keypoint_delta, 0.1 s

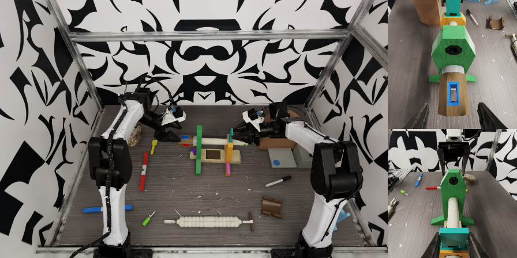R 158 687 536, -97 23 4, 4 -1 100, 31. L -65 699 546, 77 64 -3, -4 0 -100, 60. Camera 882, 0 78 63, 100 0 0

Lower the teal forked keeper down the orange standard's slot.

R499503501501506513500507487 L500500500500500495500500504
